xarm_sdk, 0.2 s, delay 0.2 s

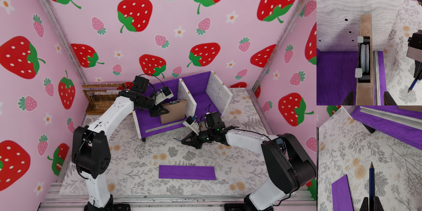R 295 -51 90, 8 84 -54, 80 -38 -47, 6. L 411 37 208, 22 -74 -64, -96 -28 0, 37. Camera -94 55 836, 64 2 -77, 0 -100 -3
right.set_servo_cartesian([295.2, -51.3, 89.9, -138.8, -44.3, 33.1])
right.set_gripper_position(53)
left.set_servo_cartesian([411.3, 36.6, 207.9, -180.0, -50.5, -73.7])
left.set_gripper_position(334)

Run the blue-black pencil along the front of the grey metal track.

right.set_servo_cartesian([298.1, -54.2, 121.0, -121.8, -34.9, 6.8])
right.set_gripper_position(0)
left.set_servo_cartesian([411.0, 36.8, 207.3, -180.1, -50.5, -73.6])
left.set_gripper_position(342)
